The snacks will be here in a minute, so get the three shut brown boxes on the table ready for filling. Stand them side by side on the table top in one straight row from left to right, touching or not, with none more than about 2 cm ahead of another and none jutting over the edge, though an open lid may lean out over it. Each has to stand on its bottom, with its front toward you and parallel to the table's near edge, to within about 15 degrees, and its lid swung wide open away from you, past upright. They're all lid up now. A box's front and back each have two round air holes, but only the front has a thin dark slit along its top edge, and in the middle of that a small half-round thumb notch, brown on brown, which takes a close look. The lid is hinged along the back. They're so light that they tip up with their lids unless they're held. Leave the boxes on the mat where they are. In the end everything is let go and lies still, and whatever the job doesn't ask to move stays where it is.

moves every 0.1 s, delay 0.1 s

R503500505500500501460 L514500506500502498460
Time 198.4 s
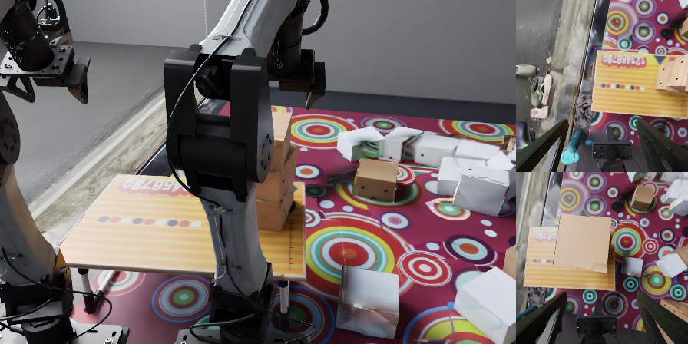C530 R510572428503589546600501492092 L413571433500589546600502497092

R505500510501501503460 L528500512500504496460
R506499513501500504460 L537500516499504495460
R507496516503500505460 L538498519500503494460
R507492517504500505460 L538493521502502494460
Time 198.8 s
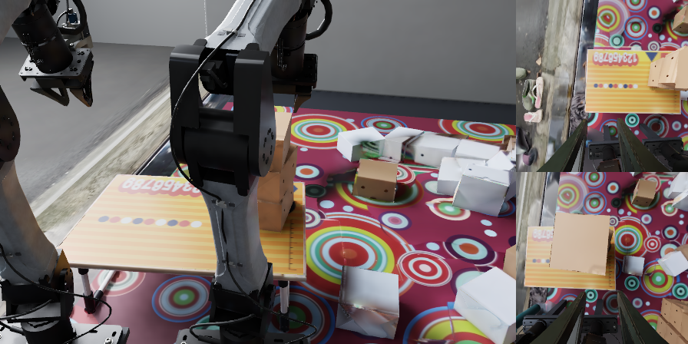C530 R511574430501590543600503491033 L422574435506591542599498490031

R506490518505500505478 L538489521504502494478
R506490518505499505500 L539488521504502493500
R506490518505499505500 L540489521504502493500
R506491518505499505500 L540489521504502493500
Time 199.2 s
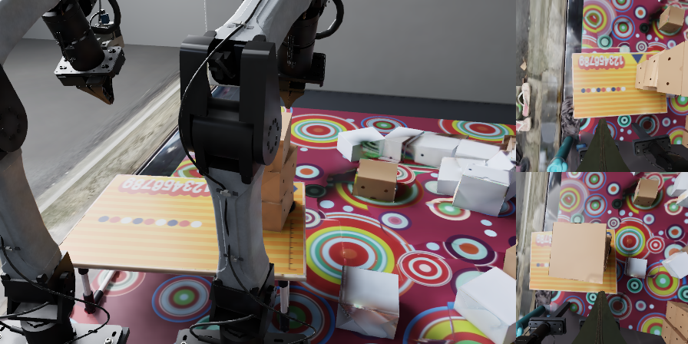C530 R514574434497590543599508489000 L435575441513591540599493484000

R505491518505499505500 L541490521503502492500
R505491518505500505500 L542489522503502492500
R506491517505500505500 L542490521503503491500
R506491517505500505500 L543490521503503491500
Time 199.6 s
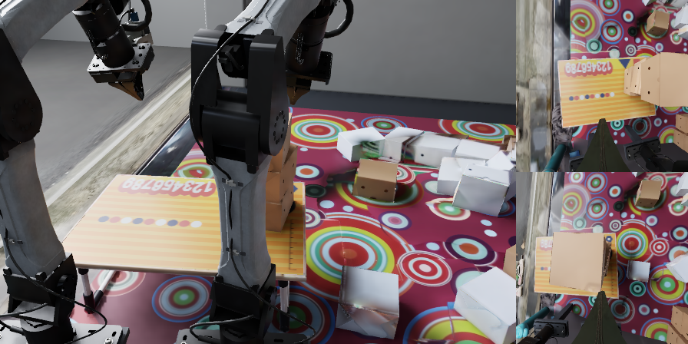C530 R516574439494589544598513488000 L447575447519590539597488480000

R507491518505500505500 L544489520502504491500
R506492518505500505500 L544489520502504491500
R506492517504500506500 L544490519502504491500
R506492517504500506500 L544490518502504491500
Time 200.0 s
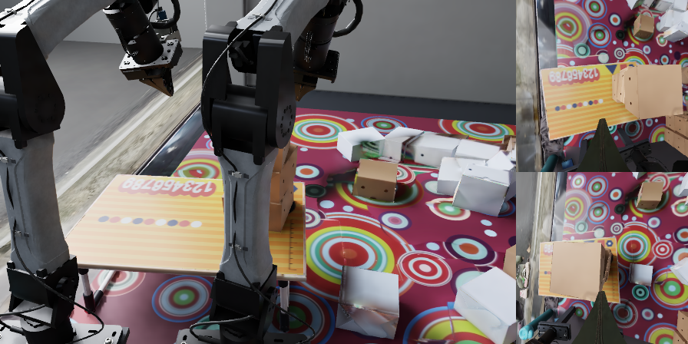C530 R519574444490588546598517487000 L460575453526589537595482475000

R505492515504500506500 L541489517503504491500
R503493511503500505500 L532490514503503492500
R499498508503500504500 L525495510502502494500
R497501507503500503500 L521498507502501495500
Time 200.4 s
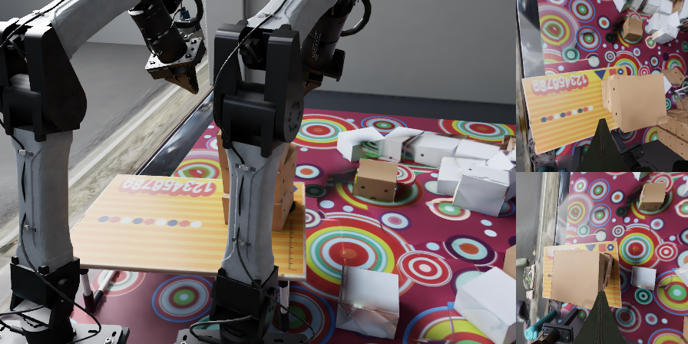C530 R521574448487588547597521487000 L471576457532588535593477472000

R496505507503500503500 L520500505502501495500
R495506504502500503500 L518502504502501496500
R495503503502500502500 L514506502500501497500
R495499502503500502500 L512506500
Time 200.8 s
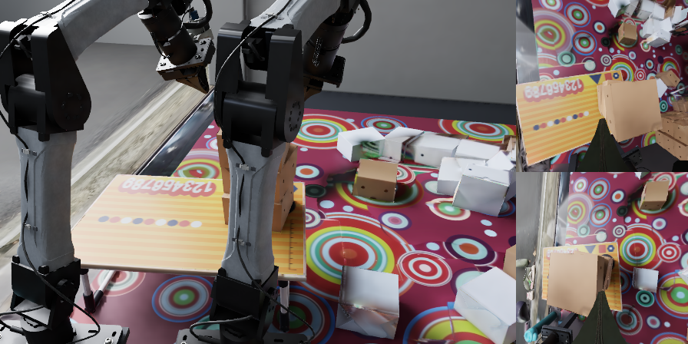C530 R522577449486587547597522487000 L475576459535586537592475470000

R495498502504500502500 L512505501
R494498501503500502500 L512505501
R493496500504500502500 L512506501500501498500
R493493501504500501500 L509506501
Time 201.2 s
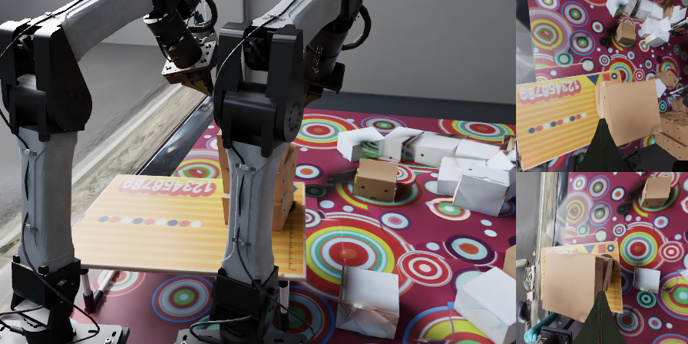C530 R522581450485588546596523486000 L478578460537585537592474469000

R493492500504500501500 L507504500
R493490500504500501500 L506501500
R493490500504500501500 L506500500
R493490500504499501500 L506500500
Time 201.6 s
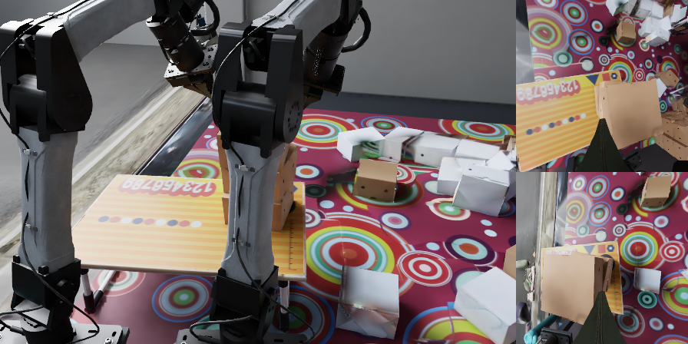C530 R522582450485587546596524486000 L479580460537586537592474469000

R493490500504499501500 L506500500
R494491500503499501500 L504500500
R496495500 L502501500
R498498501
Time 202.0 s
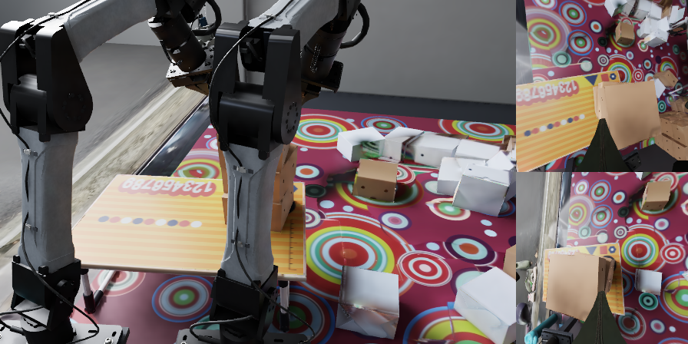C530 R520579450485586549596524487000 L480580460537585537591473469000

hold
hold
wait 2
R500511498500498500500 L501511495500498500500
R500523496500497500500 L503521489500497500500
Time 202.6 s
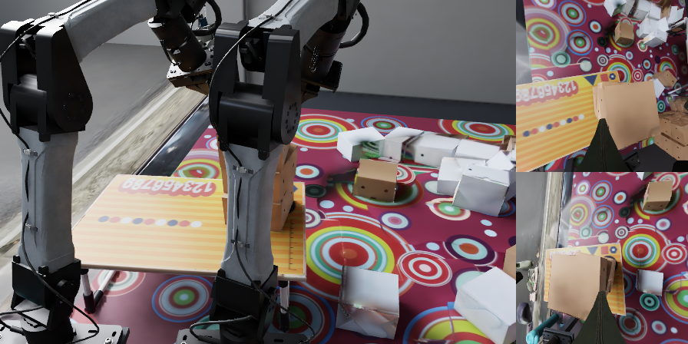C530 R520579450484586549596525487000 L481580460538585537591473469000

R499534494499497500500 L501526486499497500500
R500537494499497500500 L498517489502497499500
R499536495 L497513493504497499500
R498536496 L498516494504497500500
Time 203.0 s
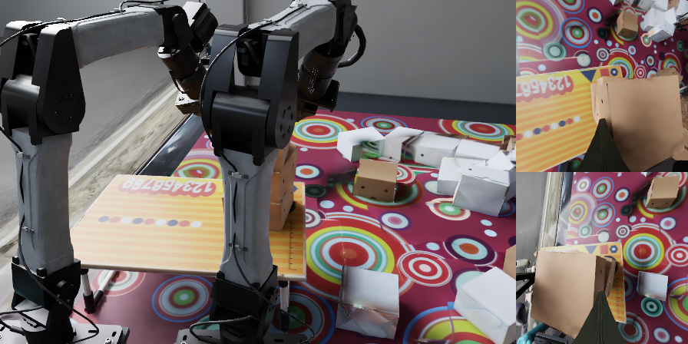C530 R519589450483585550596525489000 L483594457538586534591471471000

R495524496 L501507494503498500500
R490513497 L501496495503498501500
R488504499 L503486498504498500500
R489502500 L504485499504498500500
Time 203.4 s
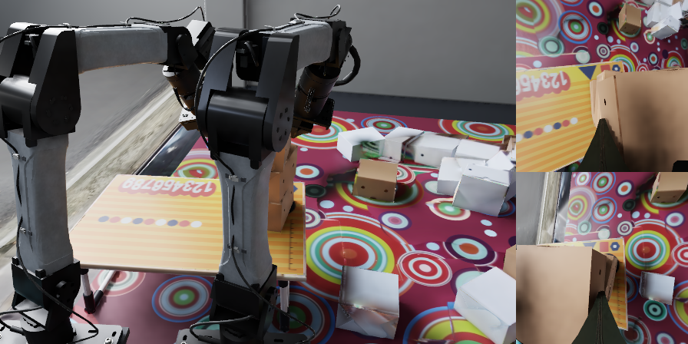C530 R517596450482585549596526491000 L484601456537587534592472472000

R488503499 L507484499504499499500
R485504500 L510484498504499499500
R484504500 L511483497504500498500
R484504500498499504500 L511484497503501497500
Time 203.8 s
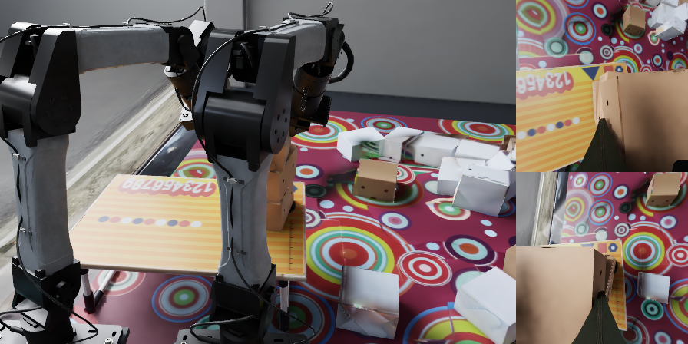C530 R517596450487586550597521489000 L484601456534587536593475474000

R483490499499498505500 L511469497503502496500
R483475500499497505500 L510455497503502496500
R479469502501494505500 L504450497504499495500
R475472506502490504500 L498456497505496494500
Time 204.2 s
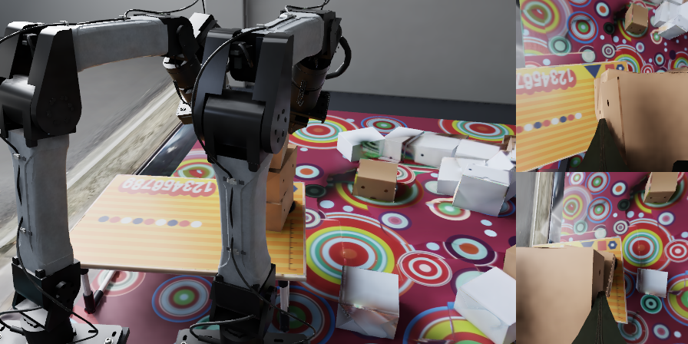C530 R517592449489587549597520487000 L483596455532588536594476475000

R462489505500485505500 L485472489503491495500
R453498505499481506500 L475473485504487494500
R446504503498478506500 L469474479504484494500
R445503502498477507500 L469477479504483494500
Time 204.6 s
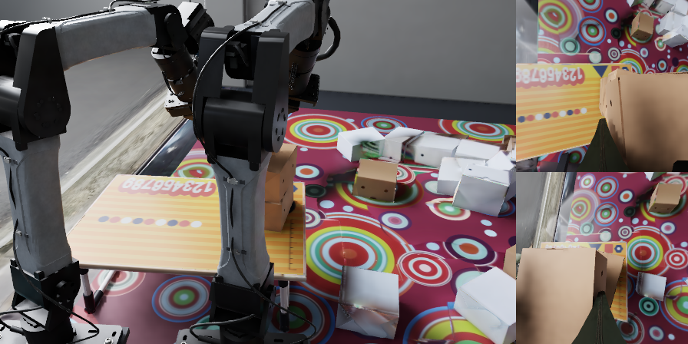C530 R511586450486586549598519494000 L477593453527588538596478482000

R443503502498476507500 L469483481503482494500
R441502502498476507500 L468487482502482494500
R440502501498476507500 L467488482502482494500
R440501500498476508500 L467488482502482495500
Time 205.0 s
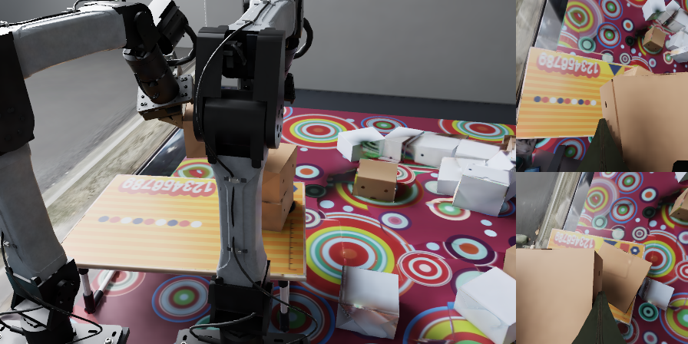C530 R497587450477587544597518515000 L462590446519587545597478502000

R453501499498482508500 L481489487502487495500
R455501498498483508500 L483490489502488495500
R456501497497483508500 L484493489502489495500
R453500497497483508500 L482493488502488496500
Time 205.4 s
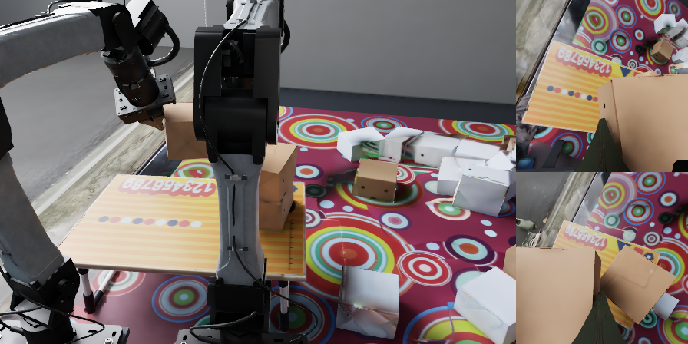C530 R487587451472587539594517530000 L453589442513587548596477516000

R462499497497486508500 L489492492502492496500
R465499496497488508500 L492492494502493496500
R466500495497488508500 L493493495501494496500
R465500495497488508500 L492494494501493496500
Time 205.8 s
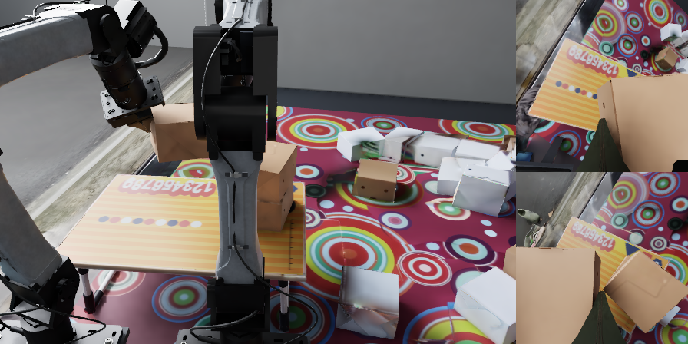C530 R481587451469588537591517538000 L448589439508586550594477524000

R466500495497489508500 L493493495502494496500
R468500495496489509500 L494493495502495496500
R468500495496489509500 L495493496502495496500
R468500495496489508500 L495494496502495496500
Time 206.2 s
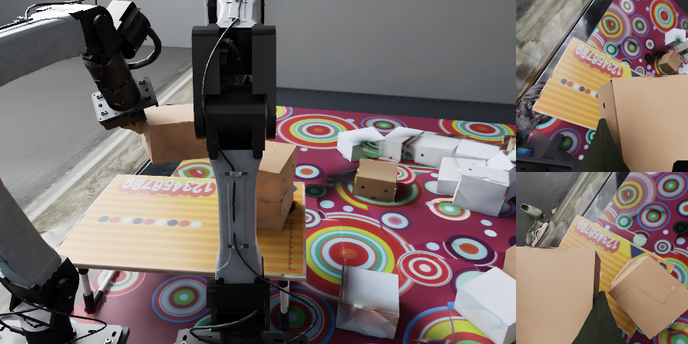C530 R477588451467588535589517542000 L445589438506586550593477530000

R469499494496490508500 L495494496502495496500
R472499494496491508500 L498494497502497496500
R476499494496492508500 L501494498501498497500
R477500494496493508500 L502494499501499497500
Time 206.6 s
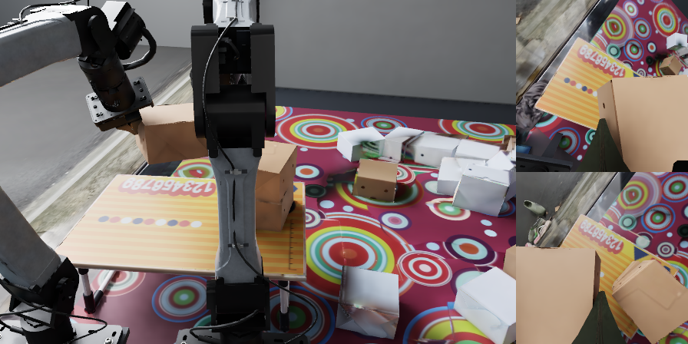C530 R475588451466588533587517545000 L443588437504586551592476533000

R478500494496493508500 L502494499501499497500
R478500494497494508500 L503493500502499497500
R478500494497494508500 L503493500502499497500
R480499494497494508500 L503493501502500496500
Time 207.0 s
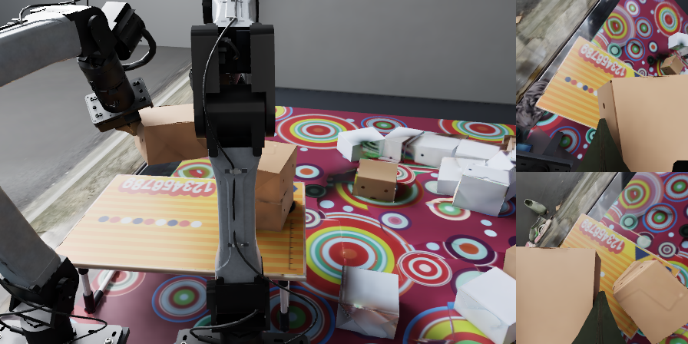C530 R474588451465588533587517546000 L443589436503587550591477534000

R480499494497494508500 L504493501502500496500
R480499495497495508500 L504493501502500496500
R481499495497495508500 L505493501502500496500
R482499495497495507500 L505494501502500496500
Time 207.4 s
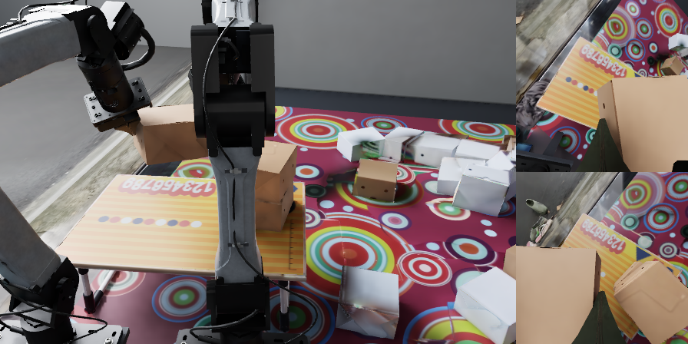C530 R474588451464588532586518547000 L442589436503587550591477534000

R483498495497495507500 L506494501502501496500
R483498495497495507500 L506494501502501497500
R483498495498496507500 L506494501502501497500
R483498495498496507500 L506494501502501496500
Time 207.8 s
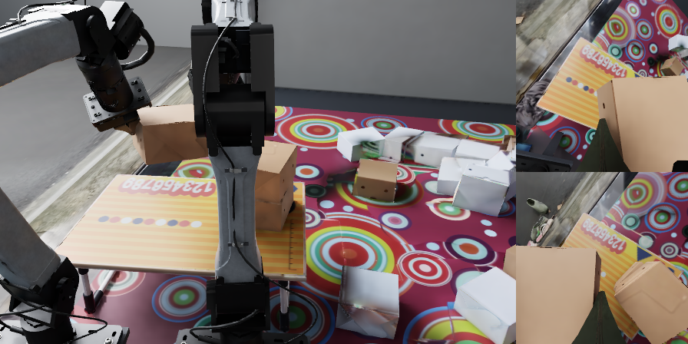C530 R473588451464588531586519547000 L442588436503586550591477535000

R484498494498496507500 L506494501502501496500
R484498494498496507500 L506495500502501496500
R484498494498496507500 L506495501501501496500
R484498494498496507500 L507495501501501496500
R484498494498496507500 L507495501501501496500
R484498494498496507500 L507495501501501496500
R484498495498496507500 L507495501501501496500
R484498494498496507500 L507495501501501496500
R472504494498491506500 L497501496501497496500
R460510493497486506500 L486507491501492497500
R453521492496483506500 L481517488501489497500
R454530492496484507500 L481523491502488497500
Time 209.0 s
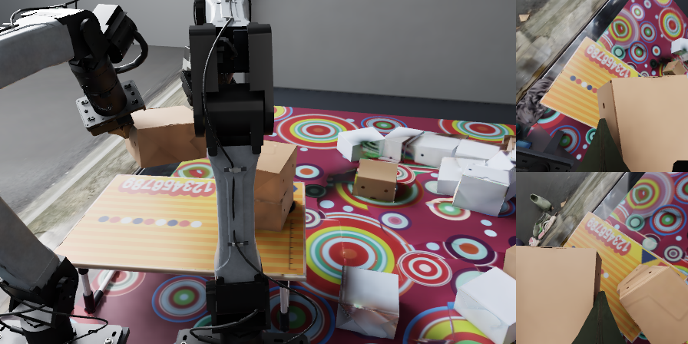C530 R468589451462588529583518553000 L438590434500586550589477540000

R457535490495485506500 L482527492501488497500
R458537488494485506500 L482527492501488497500
R458537487493485506500 L481525492502488497500
R458537486493484505500 L481524493502488497500
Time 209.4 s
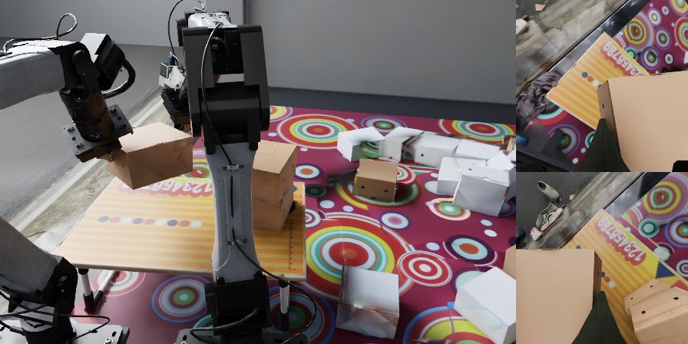C530 R458598451458587525575518564000 L431601430493587549583477551000

R459537485493484505500 L481524493503488498500
R460538485493485505500 L481524494503488498500
R461538484493485504500 L481524493503488498500
R461539484493485504500 L480523494503488498500
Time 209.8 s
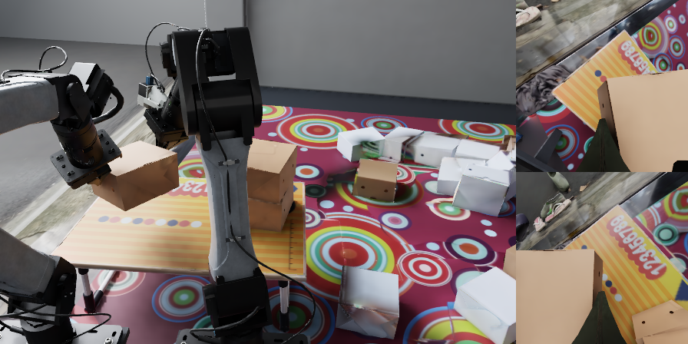C530 R447608451454587518565519573000 L424611426487587548575477562000

R461539483493485504500 L480522494503488499500
R462539483493485503500 L480522494503488499500
R463540482493485503500 L480522494503488499500
R464540482493485503500 L480522495503489499500
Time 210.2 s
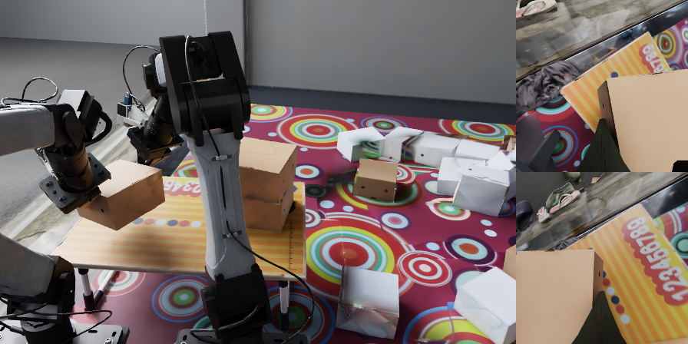C530 R436618450452587511555520581000 L417621422481587545566477572000

R465540482493486502500 L480521495503489500500
R468538482493486502500 L481519495503490500500
R475528484494489502500 L486510499504492500500
R484521488495493502500 L492505502505495500500
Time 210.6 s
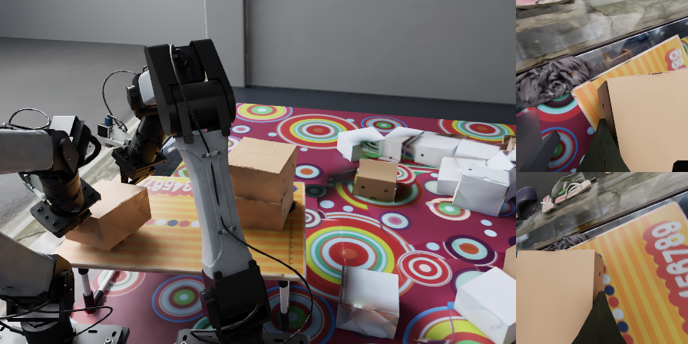C530 R427629448451587503544522587000 L411631418477588541557478579000

R491518492496496503500 L495503506506498500500
R493520493496497503500 L497505505505498500500
R495524490494497502500 L498507504504499500500
R498523488494497500500 L498504502
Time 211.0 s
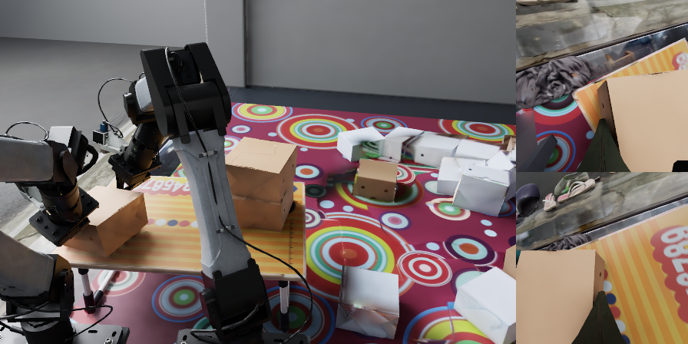C530 R425632449449586502541522588000 L409635418475587543555476580000

R501521489494498500500 L498501501
R501518491495498500500 L498498500
R503516495495498500500 L496496498
R504514497495499499500 L496495496
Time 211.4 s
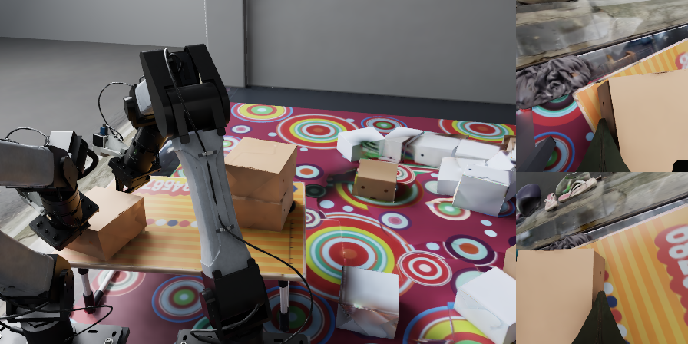C530 R424633448449586500540523589000 L409636417475587543554475581000

R506512500496499499500 L496494496
R508507506 L496493493
R509503511 L495492491500503501500
R510503512 L495493493500503502500
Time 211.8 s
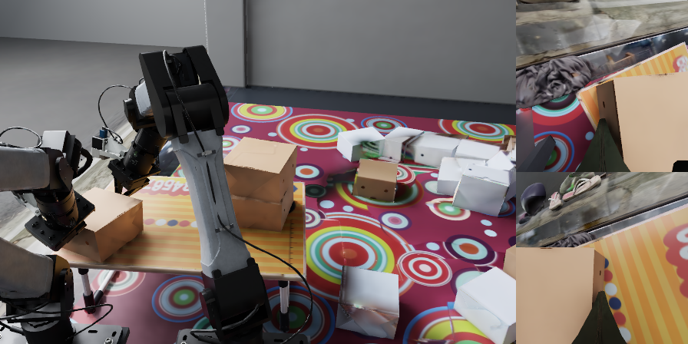C530 R423634447448585496538527588000 L408635416476586545553473580000

R511505513 L495496496500502503500
R512507512501502497500 L495498496498501503500
R513508512501502497500 L494499496498501503500
R514509512502502496500 L494499496498501504500
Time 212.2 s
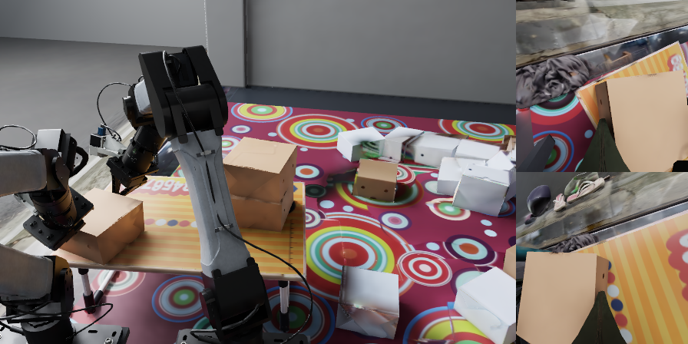C530 R422633447446584494536529589000 L409634416479586546554471579000

R514509512502502496500 L493499496498500504500
R512508511502502496500 L494498497499500503500
R511505509502502497500 L494498498499499503500
R507502506501502498500 L496498499
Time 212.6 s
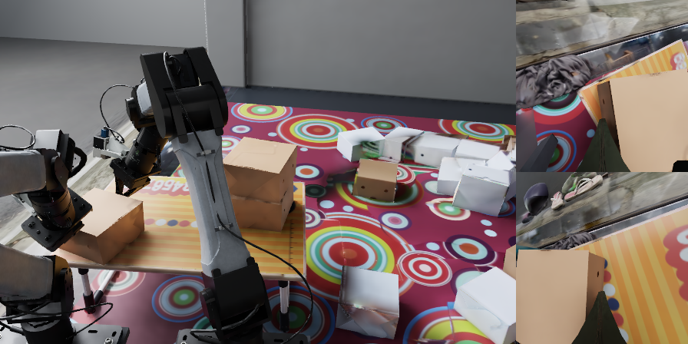C530 R424635448448585495537528589000 L408634415478586545555472579000

R503501502 L497498500
L498498501
L499498501
L500498501
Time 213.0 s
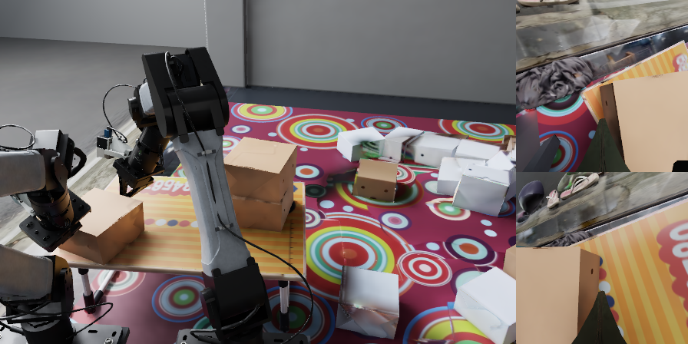C530 R426635449449586496538527588000 L407634414476586545555474579000

L500498501
L500498502
L500498502
L500498502
L501498502
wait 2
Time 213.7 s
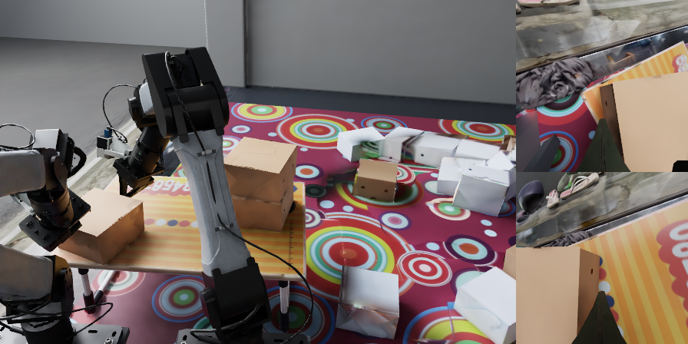C530 R426635449449586496538527588000 L407634415476586545555474580000

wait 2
R499485500 L500485500
R499470501 L499470499
R498456504 L498457502
R497450506504500502500 L498453504504500500500
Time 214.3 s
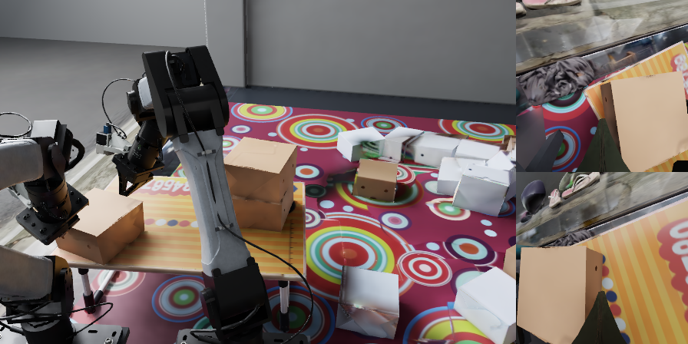C530 R426631449450586493539529587000 L407628414476587542555476580000

R497447505504500502500 L498455503503500500500
R497444504505500502500 L499456502
R506457500504513500500 L492472507500515498500
R515473493503526497500 L485488513499528495500
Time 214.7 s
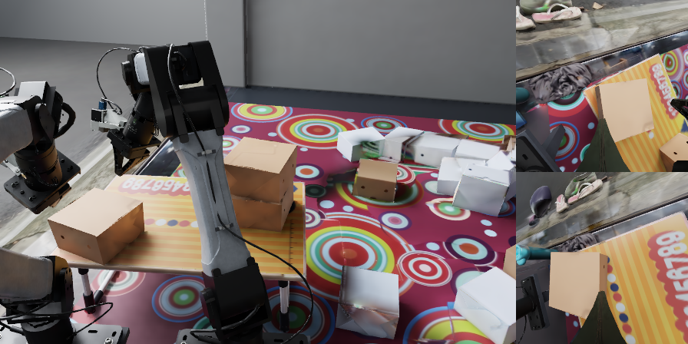C530 R426618450450587493540530587000 L406612414476586545554474580000

R524485483499536495500 L487502517495542494500
R528491479496542493500 L496505524496553493500
R526494477493544493500 L501501529498557493500
R523496475493545494500 L503499529499558493500
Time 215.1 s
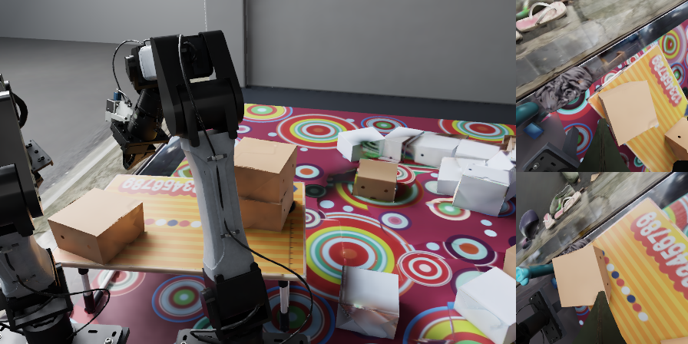C530 R433614446455589509568527568000 L397612418494591540572476565000

R519497473493546495500 L503495532501556494500
R518496471494547496500 L502496533502554495500
R514496471494548497500 L504497533501553496500
R512497471495548498500 L504498532501551497500
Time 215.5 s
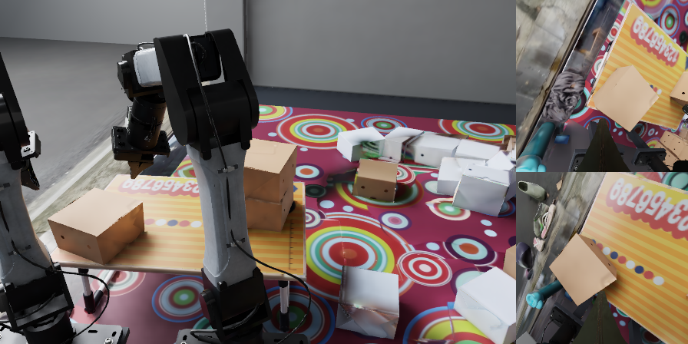C530 R437614437465592516589527536000 L396612426519594530592472528000

R509497471495549499500 L506499533501550498500
R508498469494549500500 L511500533501550499500
R502511475495543500500 L517514526501544499500
R497525483497538500500 L519528517501537500500
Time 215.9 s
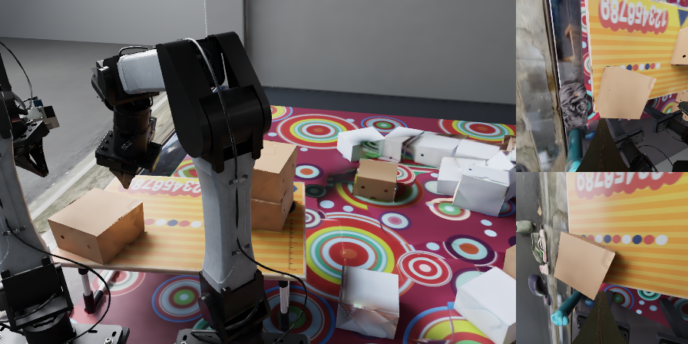C530 R437613426477595522596526487000 L396612438533594510593469478000

R500522491499526500500 L516524506500524500500
R504514496500517499500 L510514501500513499500
R506507500501509498500 L505507499501506499500
R505505500502505498500 L504506499500504498500
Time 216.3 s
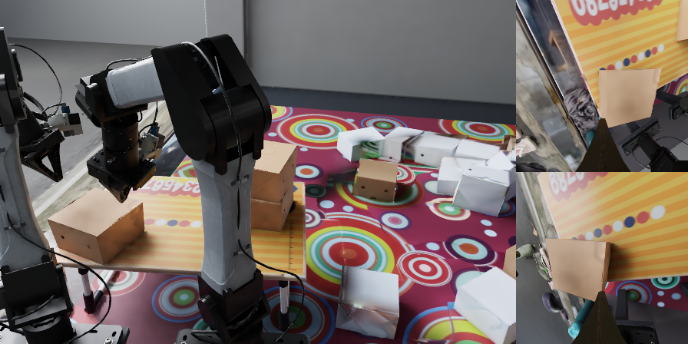C530 R436618423481595524589526464000 L400617440534594501586470458000

R504505500502502497500 L505506499500503497500
R504505499502501497500 L506506499500502497500
R503503499 L506506499499501497500
R502502499 L506506498499501497500
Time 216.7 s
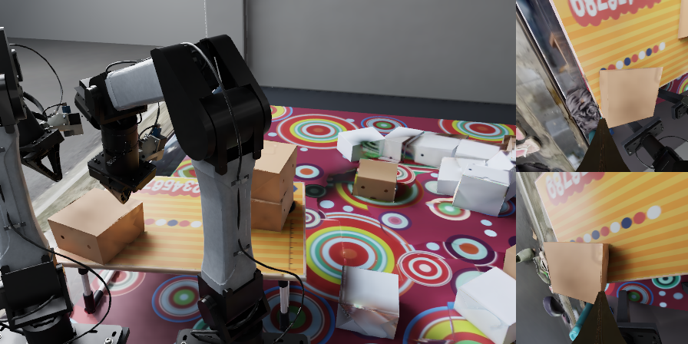C530 R437619423484595525588525461000 L399617440533594502585471455000

L505504499499501497500
L504503499
L502501500
hold
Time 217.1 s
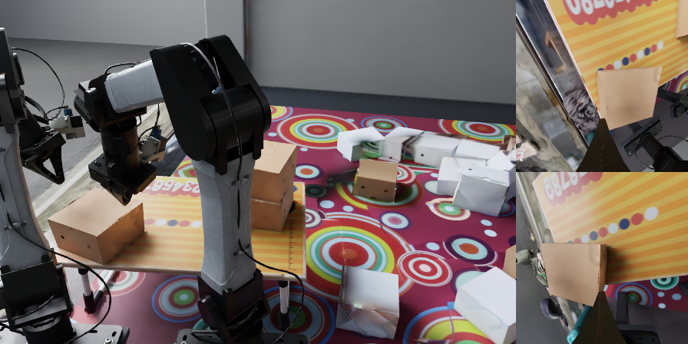C530 R437619423485595526589524461000 L400618440535594500584469455000

hold
hold
R499508500 L502512500500499500500
R499517501500498501500 L504523500500498500500
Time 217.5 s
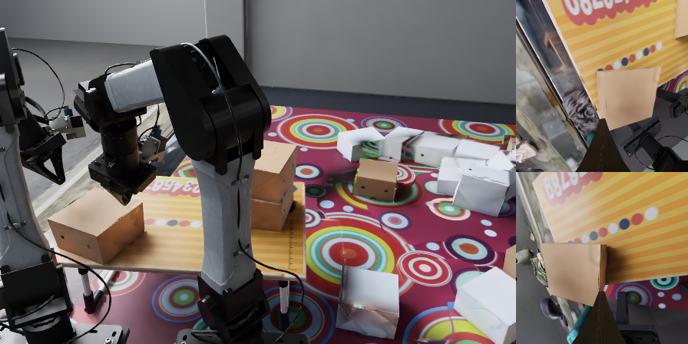C530 R437620423485595526589525461000 L401619440536593501583469455000

R500526499 L506531497
R500532499 L505531496498498500500
R500536499498498498500 L505532496498497500500
R499539499497498498500 L505532496498497500500
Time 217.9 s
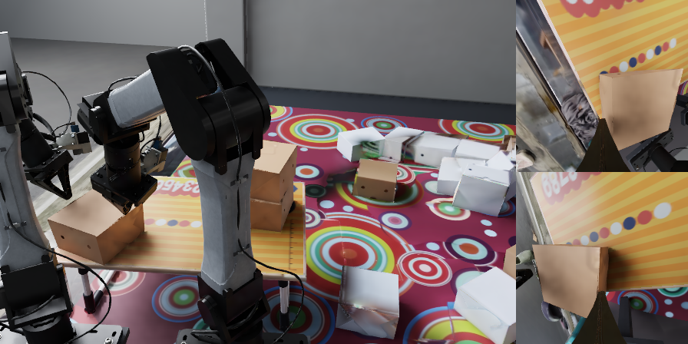C530 R436627424483594529588528462000 L402629440535594502583470454000

R495528500497499498500 L509521493497497500500
R491516501497499498500 L512509492497498500500
R487507504 L513500493
R483502509 L512496494
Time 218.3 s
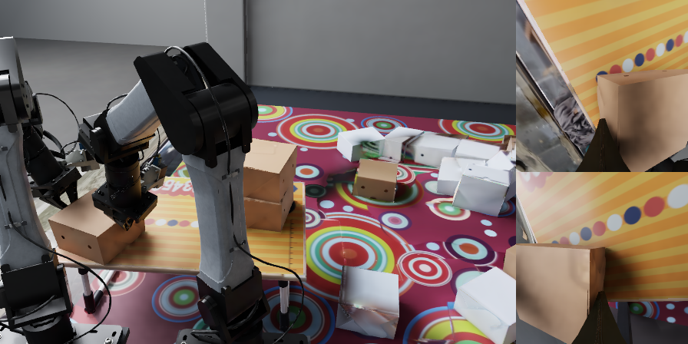C530 R435635423485595526589525462000 L406637438536593499583468454000

R484497510 L508493496501497501500
R485495509 L507491497
R487482511501499503500 L508479499500497499500
R488470514501498503500 L507467502500496498500
